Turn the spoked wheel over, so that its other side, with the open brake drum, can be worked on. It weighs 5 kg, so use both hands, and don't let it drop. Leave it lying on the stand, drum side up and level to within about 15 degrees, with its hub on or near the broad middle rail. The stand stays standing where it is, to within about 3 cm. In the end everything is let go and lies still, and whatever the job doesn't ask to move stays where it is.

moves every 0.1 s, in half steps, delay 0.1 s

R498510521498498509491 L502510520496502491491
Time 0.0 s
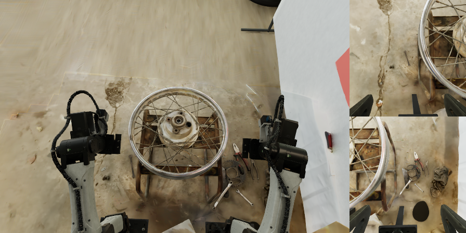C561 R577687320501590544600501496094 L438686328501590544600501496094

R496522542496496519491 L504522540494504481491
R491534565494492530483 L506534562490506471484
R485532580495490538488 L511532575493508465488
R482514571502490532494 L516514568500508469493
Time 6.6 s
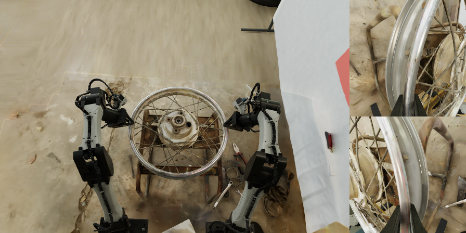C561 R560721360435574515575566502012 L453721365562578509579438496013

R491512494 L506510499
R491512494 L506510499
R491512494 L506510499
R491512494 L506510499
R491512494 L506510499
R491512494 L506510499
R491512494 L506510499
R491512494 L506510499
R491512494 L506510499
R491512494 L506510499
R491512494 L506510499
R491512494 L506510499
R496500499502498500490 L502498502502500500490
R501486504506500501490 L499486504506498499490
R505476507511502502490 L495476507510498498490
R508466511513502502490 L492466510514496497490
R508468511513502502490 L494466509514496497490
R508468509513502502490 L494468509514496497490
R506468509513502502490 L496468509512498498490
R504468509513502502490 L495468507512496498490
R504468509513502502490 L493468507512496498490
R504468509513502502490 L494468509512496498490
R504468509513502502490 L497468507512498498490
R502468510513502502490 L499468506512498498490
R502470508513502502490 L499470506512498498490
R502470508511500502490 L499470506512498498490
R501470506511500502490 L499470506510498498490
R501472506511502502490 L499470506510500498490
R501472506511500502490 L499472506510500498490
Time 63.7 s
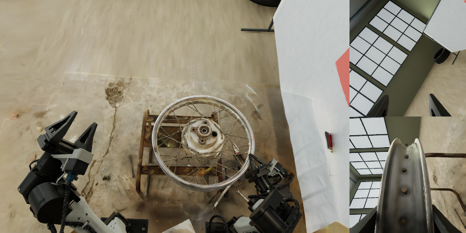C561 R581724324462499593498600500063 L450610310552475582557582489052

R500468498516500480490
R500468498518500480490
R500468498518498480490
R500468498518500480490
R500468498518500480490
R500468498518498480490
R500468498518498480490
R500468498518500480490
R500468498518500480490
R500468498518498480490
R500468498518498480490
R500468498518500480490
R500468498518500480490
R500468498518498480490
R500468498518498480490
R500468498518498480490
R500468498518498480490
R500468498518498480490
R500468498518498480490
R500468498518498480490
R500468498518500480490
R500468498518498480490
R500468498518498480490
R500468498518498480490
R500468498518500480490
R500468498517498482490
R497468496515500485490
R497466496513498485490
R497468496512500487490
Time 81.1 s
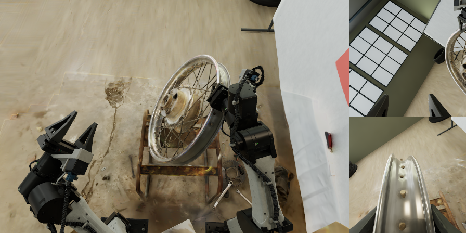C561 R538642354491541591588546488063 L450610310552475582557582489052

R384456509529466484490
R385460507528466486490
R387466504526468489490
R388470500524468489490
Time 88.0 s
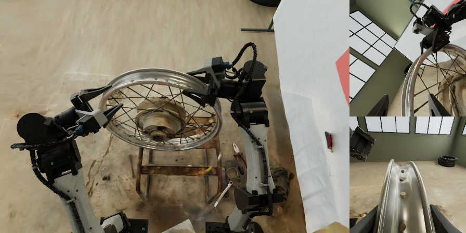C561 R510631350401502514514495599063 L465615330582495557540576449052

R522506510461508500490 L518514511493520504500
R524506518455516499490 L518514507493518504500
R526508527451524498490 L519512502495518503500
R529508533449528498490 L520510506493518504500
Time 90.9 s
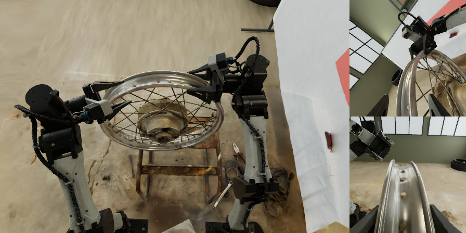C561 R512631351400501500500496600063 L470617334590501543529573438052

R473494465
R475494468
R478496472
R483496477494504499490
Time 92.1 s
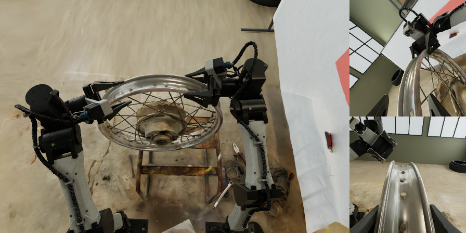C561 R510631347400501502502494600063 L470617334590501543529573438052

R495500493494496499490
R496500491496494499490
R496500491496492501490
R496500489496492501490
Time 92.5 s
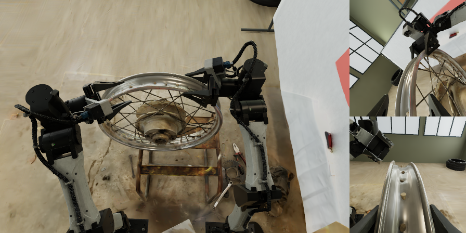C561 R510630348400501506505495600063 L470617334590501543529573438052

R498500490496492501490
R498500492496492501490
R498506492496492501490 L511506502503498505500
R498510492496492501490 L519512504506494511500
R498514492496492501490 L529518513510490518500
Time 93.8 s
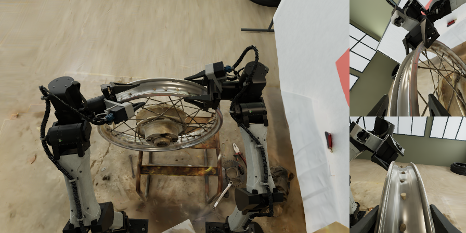C561 R510630344400500499499490600063 L479623337588511546521578441052

R496516521485506499490 L499506525505496507500
R498514521488506500490 L499510527505496507500
R498514519488504500490 L500512533503496505500
R498514519488504500490 L500512531503496505500
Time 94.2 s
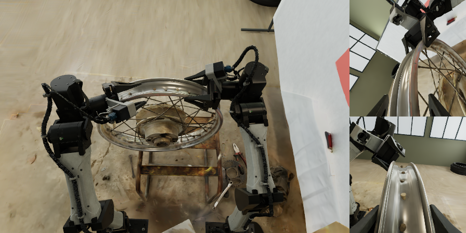C561 R510630344400500500500491600063 L480623337588513546520579442052

R497516515487502498490 L498510529503496504460
R496516513489500498490 L496508523503496504460
R498514509492500500490 L494506522503496504467
R497514507494496499490 L494504522505496503485
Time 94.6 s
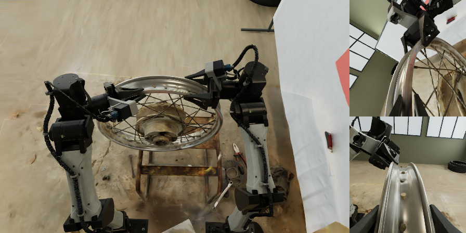C561 R510630346400500503503493600063 L481624339587514547520578440014

R497514507494496499490 L494506522507498505487
R499514504496496499490 L495506517509498506487
R499512504496496499490 L495506517509498506487
R499512504496494499490 L497506515509498506490
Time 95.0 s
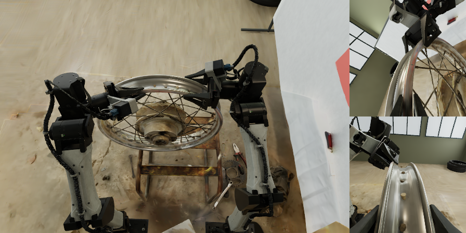C561 R510630346400500504504493600063 L481624339587514547521577439013

R498512502496494499490 L496506513509500506490
R498512502496494499490 L496506511509500504490
R498512500498494500490 L498506509509500504490
R498512500498494500490 L498506509507500505490
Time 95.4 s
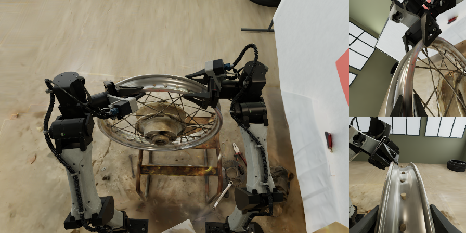C561 R510630346400501505505494600063 L481624340587514547521577440013

R498512500498494500490 L498506509507500505490
R498512500498494500490 L497506507507500505490
R498512500498494498490 L497506507507500505490
R498512500498494498490 L497506507507500505490
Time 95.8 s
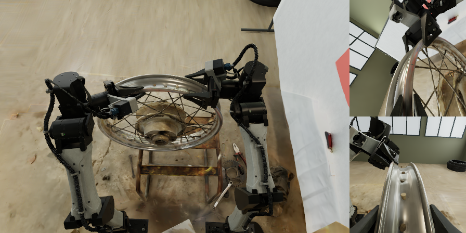C561 R510630346400500505505494600063 L481624340587514547521577440013

R498510498 L497506507507500505490
R498510498 L497506507507500505490
R500510498 L497506507507500505490
R498510498 L497506507507500505490
R498510498 L497506507507500505490
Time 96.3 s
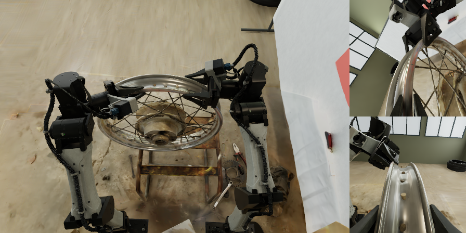C561 R510630346400500504504494600063 L481624340587514547521577440013

R500510498 L497506507507500505490
R500510498 L497506507507500505490
R498510498 L497506507507500505490
R499512504496498501531 L498506509507500505490
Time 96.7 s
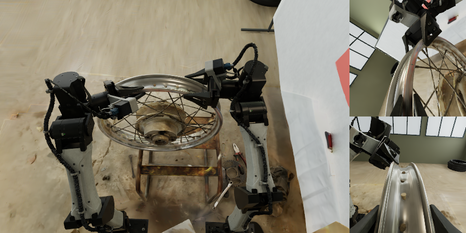C561 R510630346400501504504495600063 L481624340587514547520577440013

R500514508495500503531 L498506511507500505490
R500512510496502503527 L498506513507500503490
R499512537509514502500 L497506517
R498510553515520505500 L497504517496496499490
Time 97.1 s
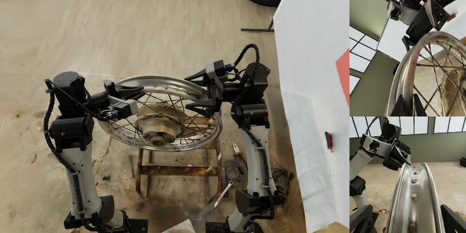C561 R510630340400500495495505600093 L480624340588513546517581444013

R501506557520522506500 L498504519493496497490
R507488558521522512500 L498504519493496497490
R516472558520524516500 L497504517493496497490
R535452552520536520500 L499504516493496497490
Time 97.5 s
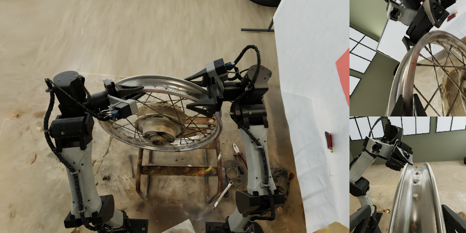C561 R510629340400500492492508599093 L480624340588513546517581444013

R554434544525546524500 L499504516493496497490
R576424534530562527500 L497504517491494498490
R594410522538576527500 L496506519491492498490
R583404516546574526500 L492506522487490496490
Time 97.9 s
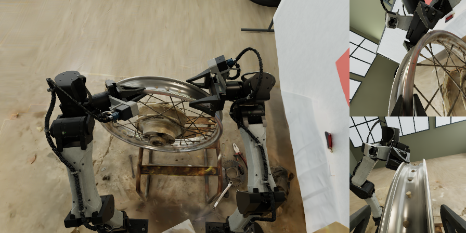C561 R514630341400500493493522597093 L482624339589513544514583446013

R586390501556582524500 L487506525485488495490
R591396498555588520500 L485504527482486493490
R602412502552598516500 L485504529482484493490
R611422504551604512500 L485504529482484493490
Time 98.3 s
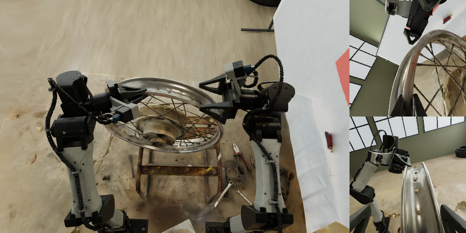C561 R521624333400498508507522597093 L483624338590513542512584448013

R609438503550606506500 L485504529482484493490
R609452503547608501500 L485504527482484493490
R609468505546608495500 L487504525482486493490
R611478502545608489500 L488506521485488495490
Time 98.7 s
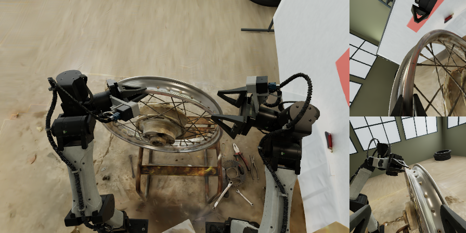C561 R530621324405496532530523592093 L482624340589513543514584447013

R610492500541608482500 L490506512487490495490
R611500496540608476500 L493506505487494496490
R609508495539604472500 L496506501489496498490
R606510497536598468500 L499506494491498498490
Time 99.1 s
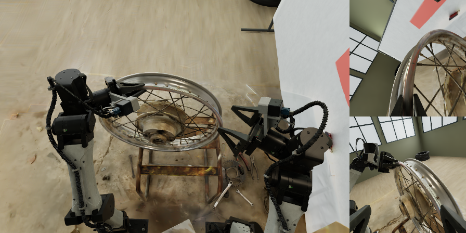C561 R536625316417499555553524581093 L481624343587512547518582446013

R601506504536592466500 L500506492491500498490
R594502512536584464500 L500506492491500498490
R591500516535578462500 L500506492492500500490
R589494519535574462500 L500506492492500500490
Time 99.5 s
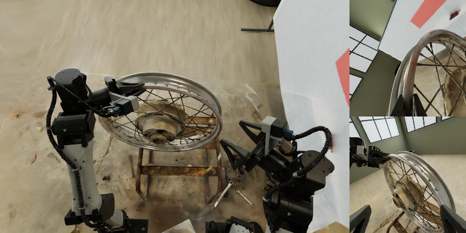C561 R540631310427503569567525570093 L481624343587512548518582446013

R587488519537570462500 L500504492494500499490
R584484520537568460500 L501504494
R582480520539566460500 L501504494
R582478520539564460500 L503504493
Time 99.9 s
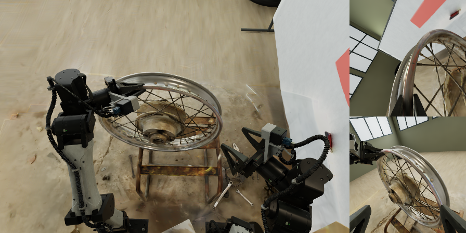C561 R541635307433507574573525564093 L481624343587513548518582445013

R581478518539564460500 L503504493
R583474518539562460500 L503504493
R582472522539560460500 L503504495
R578466525539558460500 L503504495
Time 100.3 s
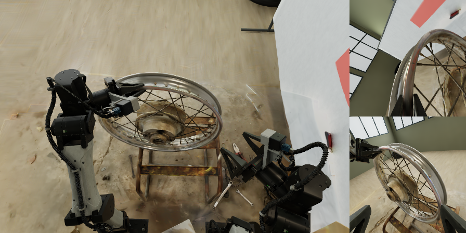C561 R542637306436508577576525560093 L481624343587513548518582445013

R575464526539554460500 L502504498
R575464526541554459500 L502504500
R575460526541554459500 L502504500
R573460526543554459500 L502504500
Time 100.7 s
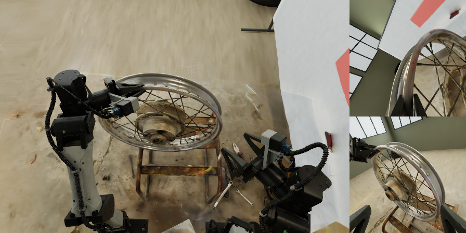C561 R543638306438509578577525559093 L481624342586513549518582445013

R569460527539550462500 L502502500
R565462528536544466500 L502502500
R559462531533540471500
R550466527528534476500
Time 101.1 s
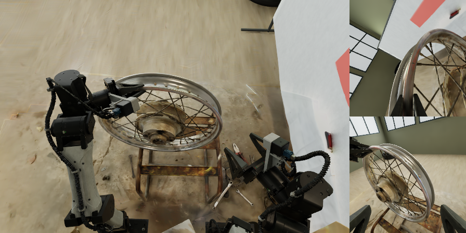C561 R546637306446508584584515553093 L480624342586513549518582445013

R539468521523528481500
R534470516518524486500
R527478513513520491500
R520484510509516494500
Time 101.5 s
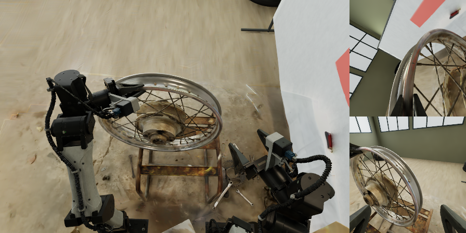C561 R549635308453505588588504547093 L480624342586513549518582445013

R514488507505510497500
R509494502502506500500
hold
hold
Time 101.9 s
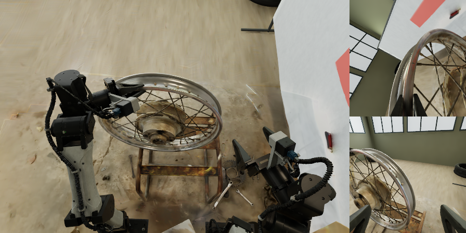C561 R552633309459503591591500541093 L480624342586513549518582445013

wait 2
L494502501
L486502503497500496490
L475504507497500495490
L467504511496500491490
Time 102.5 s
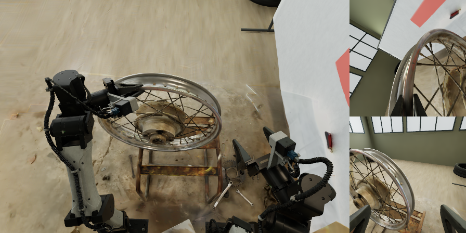C561 R552633309459503591591500541093 L479624342586513549519581445013

R496500499 L460500514498500488490
R496500499 L455500519497500486490
L452500524497500486490
L451502528497500484490
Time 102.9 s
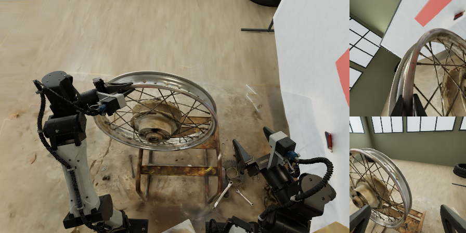C561 R552633309459503591591500541093 L471625345586509551526577442013

L453502530497500484490
L457500529499500484490
L454502527497494486490
L452504526495490487490
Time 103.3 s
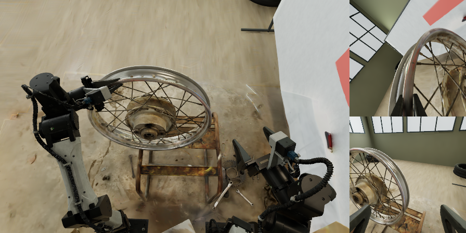C561 R552633309459503591591500541093 L461626351584504555536571440013

L464504511498482488490
L473504497500476492490
L475502485501468494490
L473504487497464495490
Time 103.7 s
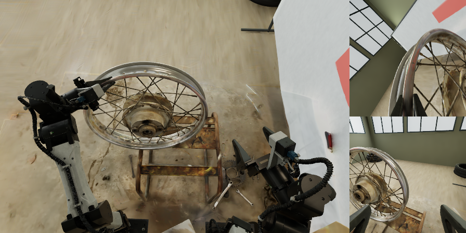C561 R552633309458503591591500542093 L456627351578501562545569443013

L473508489495460493490
L471508487493456493490
L475508485493452493490
L480508482493452493490
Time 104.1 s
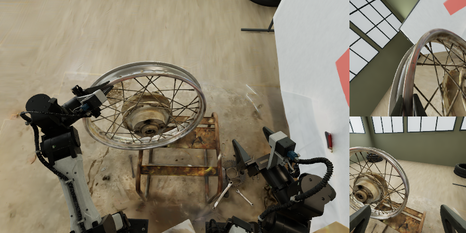C561 R552633309458503591591500542093 L454627348568499573554569451013

L488506480493452495490
L496504478493452497490
L504504479494454499490
L507502474494454499490
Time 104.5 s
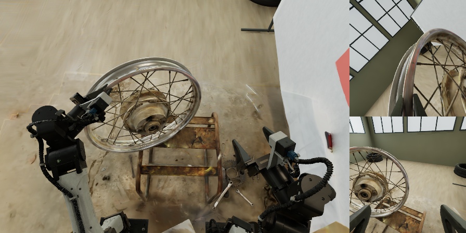C561 R552633309458503591591500542093 L454627346551499586564568463013

L509502472494454499490
L507502472494454499490
L502502471493452497490
L498500472493450497490
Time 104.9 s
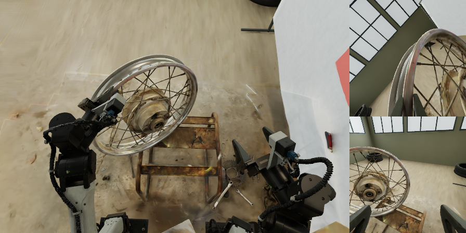C561 R552633309458503591591500542093 L459627344535501594567569474013

L495500473493448497490
L497496476496448499490
L499490476498450500490
L497490476498450500490
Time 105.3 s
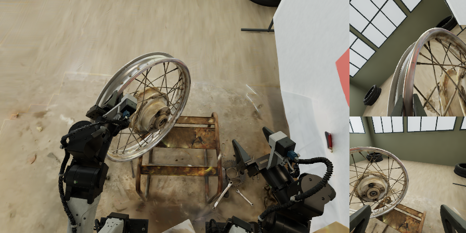C561 R552633309458503591591500542093 L462627341514504599572569488013

L496490478498452500490
L495488483498450502490
L495488487500448502490
L493488487500446502490
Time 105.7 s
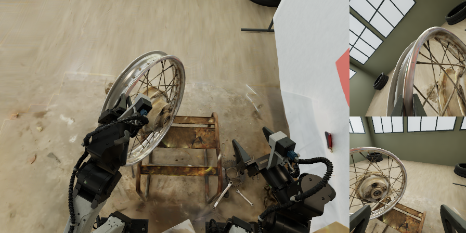C561 R552633309458503591591500542093 L467627338497506600572569498012

L491488485500446502490
L489488484500444502490
L492488481502444502490
L496488478503448504490
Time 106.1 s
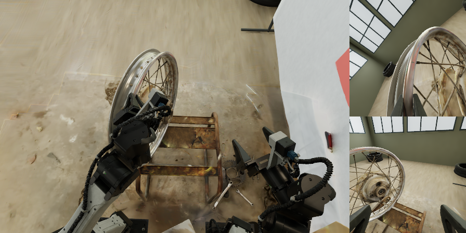C561 R552633309458503591591500542093 L473626339477507597570571511012

L487488478503458504490
L482488481503462504490
L478488484503466505490
L481490487503470505490
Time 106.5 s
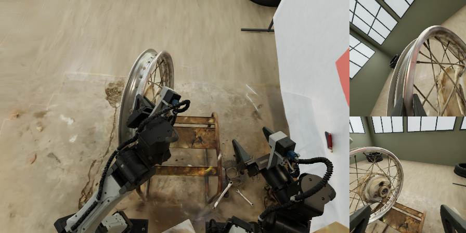C561 R552633309458503591591500542093 L478626338465507593567572519012

L481490487504472507490
L482492491504474507490
L482490491504474507490
L482490493502476508490
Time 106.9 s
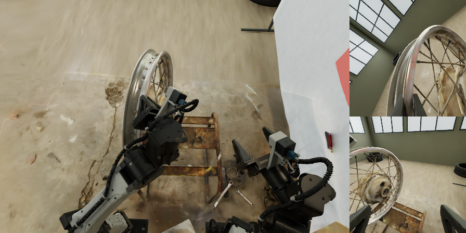C561 R552633309458503591591500542093 L480627337460506592565573523012

L484490493502480508490
L480490494501482506490
L474490493501484506490
L473490495501484506490
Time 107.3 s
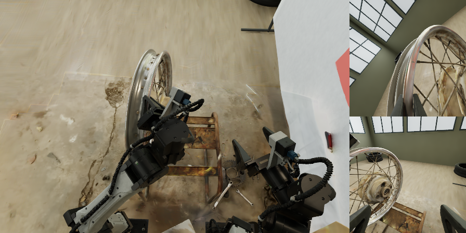C561 R552633309458503591591500542093 L482627337458506591563574525012

L473490495501484504490
L473490495501484504490
L473490495501484504490
L470490494501484504490
L470490494501484504490
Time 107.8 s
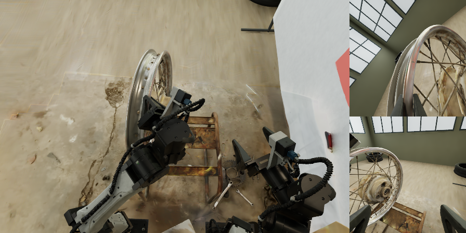C561 R552633309458503591591500542093 L482627337458506591563574525012

L470490494501484504490
L470490494503484504490
L470490494503484504490
L470490494503484504490
L468490494501484504490
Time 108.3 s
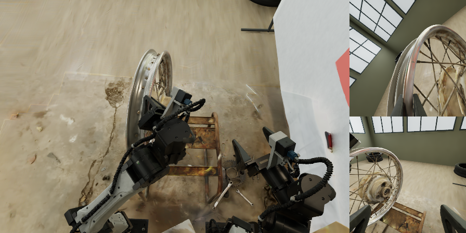C561 R552633309458503591591500542093 L483627337458505590562574525012

L468490494501484504490
L468490494503484504490
L472492491503486504490
L475494487503488504490
L478496482505490503490
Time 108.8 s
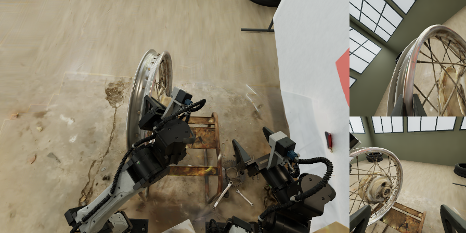C561 R552633309458503591591500542093 L483627337458505590562574525012

L484498479504492501490
L485496476506492501490
L490498480504494501490
L493498483504494501490
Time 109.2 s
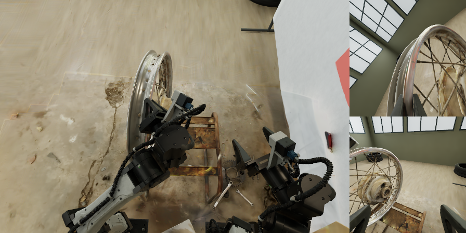C561 R552633309458503591591500542093 L483627335458503591562574526012

L497500484504496501490
L501502485
L501500485502498502490
L504500489
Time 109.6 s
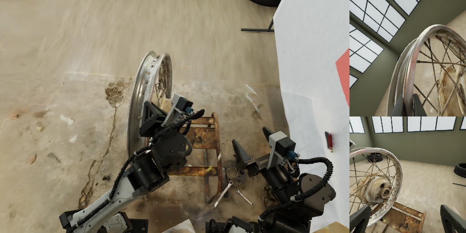C561 R552633309458503591591500542093 L483628333457502590562573528012

L505502493
L503502495
L504502497
L504502497
